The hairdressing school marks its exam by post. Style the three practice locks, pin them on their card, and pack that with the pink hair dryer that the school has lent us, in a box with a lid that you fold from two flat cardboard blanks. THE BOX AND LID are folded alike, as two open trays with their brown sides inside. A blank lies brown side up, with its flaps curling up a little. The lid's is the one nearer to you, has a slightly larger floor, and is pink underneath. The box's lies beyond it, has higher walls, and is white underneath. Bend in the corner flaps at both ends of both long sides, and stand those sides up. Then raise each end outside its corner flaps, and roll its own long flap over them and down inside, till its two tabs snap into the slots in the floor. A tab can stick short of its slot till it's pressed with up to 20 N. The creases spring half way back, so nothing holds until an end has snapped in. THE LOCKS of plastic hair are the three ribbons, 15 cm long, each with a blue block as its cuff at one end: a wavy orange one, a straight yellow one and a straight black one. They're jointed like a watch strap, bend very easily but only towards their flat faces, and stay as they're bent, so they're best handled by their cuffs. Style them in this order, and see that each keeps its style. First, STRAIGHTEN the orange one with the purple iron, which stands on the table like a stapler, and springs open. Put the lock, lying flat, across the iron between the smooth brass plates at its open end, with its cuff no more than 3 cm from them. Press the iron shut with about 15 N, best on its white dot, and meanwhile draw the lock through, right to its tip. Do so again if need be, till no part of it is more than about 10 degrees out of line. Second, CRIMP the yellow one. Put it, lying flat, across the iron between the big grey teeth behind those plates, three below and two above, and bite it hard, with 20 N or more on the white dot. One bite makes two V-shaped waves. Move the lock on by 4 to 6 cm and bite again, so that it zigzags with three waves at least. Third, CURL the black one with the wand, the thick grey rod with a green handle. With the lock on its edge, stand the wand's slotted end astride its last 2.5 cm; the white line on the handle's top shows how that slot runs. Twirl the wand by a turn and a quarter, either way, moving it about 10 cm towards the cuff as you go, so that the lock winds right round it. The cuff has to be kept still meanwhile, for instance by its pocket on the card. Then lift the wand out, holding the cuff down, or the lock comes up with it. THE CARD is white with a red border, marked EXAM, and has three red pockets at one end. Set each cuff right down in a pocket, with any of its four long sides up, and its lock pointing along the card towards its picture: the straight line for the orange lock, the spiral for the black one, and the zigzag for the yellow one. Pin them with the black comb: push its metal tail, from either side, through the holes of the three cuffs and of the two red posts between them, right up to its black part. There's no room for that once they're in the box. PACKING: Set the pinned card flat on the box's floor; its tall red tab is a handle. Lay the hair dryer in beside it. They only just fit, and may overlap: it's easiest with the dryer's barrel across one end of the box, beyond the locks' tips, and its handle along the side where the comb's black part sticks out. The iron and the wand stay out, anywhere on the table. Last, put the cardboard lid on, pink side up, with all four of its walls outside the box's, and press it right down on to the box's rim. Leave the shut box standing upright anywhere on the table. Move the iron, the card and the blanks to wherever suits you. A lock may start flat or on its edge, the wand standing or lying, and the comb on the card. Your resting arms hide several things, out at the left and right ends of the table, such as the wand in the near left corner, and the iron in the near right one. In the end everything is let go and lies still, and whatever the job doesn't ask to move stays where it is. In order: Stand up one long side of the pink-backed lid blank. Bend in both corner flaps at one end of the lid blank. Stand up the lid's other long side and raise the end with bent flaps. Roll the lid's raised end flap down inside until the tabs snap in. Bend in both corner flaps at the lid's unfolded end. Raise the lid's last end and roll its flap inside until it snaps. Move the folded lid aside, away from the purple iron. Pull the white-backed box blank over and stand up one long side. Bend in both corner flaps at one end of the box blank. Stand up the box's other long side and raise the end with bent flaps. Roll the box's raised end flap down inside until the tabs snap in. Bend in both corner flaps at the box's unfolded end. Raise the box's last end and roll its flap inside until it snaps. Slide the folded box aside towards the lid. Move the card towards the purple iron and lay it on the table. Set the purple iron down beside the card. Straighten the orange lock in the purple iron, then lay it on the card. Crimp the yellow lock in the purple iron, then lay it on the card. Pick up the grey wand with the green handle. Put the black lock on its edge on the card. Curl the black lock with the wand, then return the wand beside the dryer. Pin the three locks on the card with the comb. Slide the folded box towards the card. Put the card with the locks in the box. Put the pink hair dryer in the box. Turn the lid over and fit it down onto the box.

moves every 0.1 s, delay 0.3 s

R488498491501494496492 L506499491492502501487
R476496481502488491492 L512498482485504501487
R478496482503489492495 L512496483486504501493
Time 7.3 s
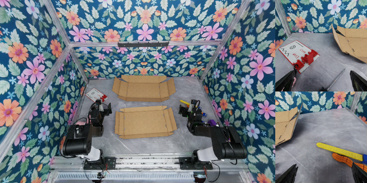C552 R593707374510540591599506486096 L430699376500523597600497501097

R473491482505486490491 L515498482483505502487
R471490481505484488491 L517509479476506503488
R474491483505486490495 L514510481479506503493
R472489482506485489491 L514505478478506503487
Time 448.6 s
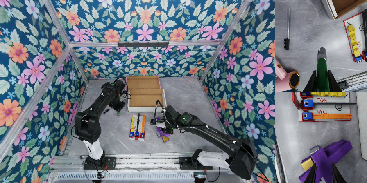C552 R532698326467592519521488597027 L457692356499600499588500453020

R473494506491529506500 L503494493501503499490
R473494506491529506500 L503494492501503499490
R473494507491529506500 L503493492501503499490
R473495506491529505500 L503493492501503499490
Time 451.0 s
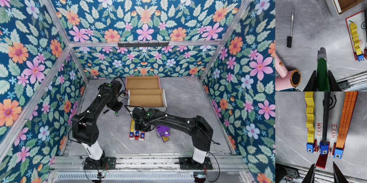C552 R497708325475597502597525492032 L458690355500600501587500450020

R496513499
R497513499
R496513500
R496514500
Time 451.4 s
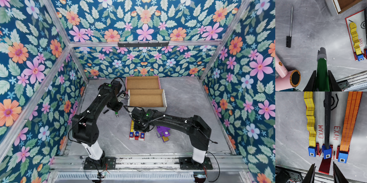C552 R496710326474596502596526490032 L458690355500600500587500450020

R496514500
R497512500
R497508500
R497506500
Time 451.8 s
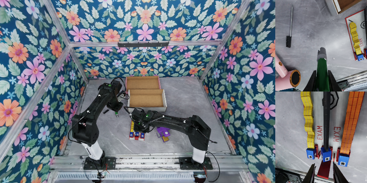C552 R496713326473596502596527490032 L458690355500600500587500450020

R497505500
R498505499
R498505499
R498505499
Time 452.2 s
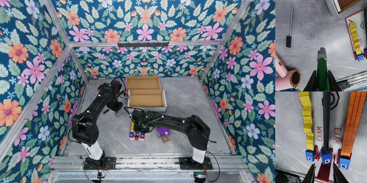C552 R495713326473596503596527490032 L458690355500600500587500450020

R498505499
R498505499
R498505499
R498505499
R499504500
R500502501
R501501502
R501501501
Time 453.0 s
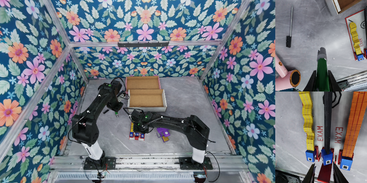C552 R495715325473596502596527490032 L458690355500600500587500450020

R502501501
R502501501
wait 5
R501500502
R501501501500500501500
R502503500
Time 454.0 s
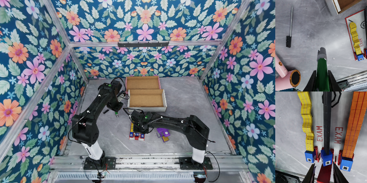C552 R495715325473596502596527489032 L458690355500600500587500450020

R502503500500500503500
R501501501500500504500
R500499502501500505500
R496496502501500505500
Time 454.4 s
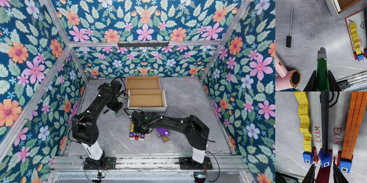C552 R496718324474597502596526489032 L458690355500600500587500450020

R494496503501500505500
R493493503501500505500
R494496502500500504500
R495499501500499503500
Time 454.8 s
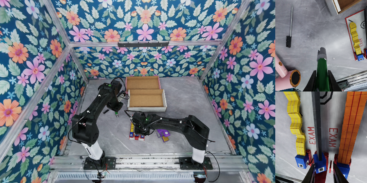C552 R496720324473596503596527489032 L458690355500600500587500450020

R496500501
R497503501
R497505501
R497505500
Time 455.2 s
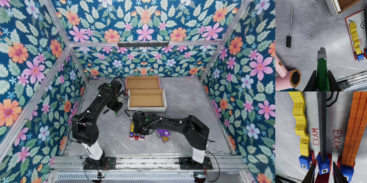C552 R495720325471596504595529490032 L458690355500600500587500450020

R498504500
R499502500
hold
hold
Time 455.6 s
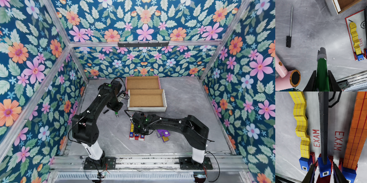C552 R495721325471596504595529490032 L458690355500600500587500450020

hold
R499501500498500501468
R499501499499500501467
R499501499499500500479
R499501499499500500479
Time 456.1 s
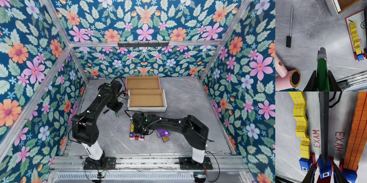C552 R495721325471596504595530490021 L458690355500600500587500450020

R499501500499500500479
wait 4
R499497499499500497490
R499493499499500493490
R499493499499500488490
R501493499499501485490
R503493498500501481490
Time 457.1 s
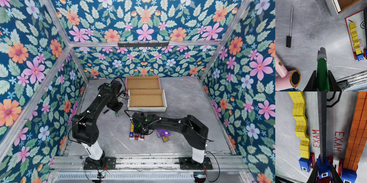C552 R494721325473596503596527490021 L458690355500600500587500450020

R506494497500502478490
R509494497500502475490
R512494497500502473490
R515494497500502474490
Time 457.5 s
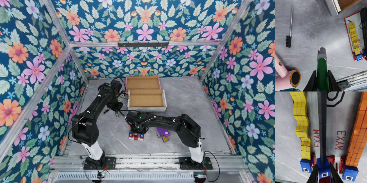C552 R491720325489599500599511489021 L458690355500600500587500450020

R517494496501502475490
R519495496501501480490
R519495496501501483490
R519496496501501487490
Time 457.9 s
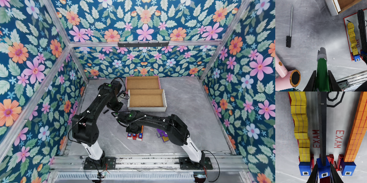C552 R490720326506600499599494488021 L458690355500600500587500450020

R515496498501501490490
R513495499502500493490
R513495499502500493490
R512495499502500494490
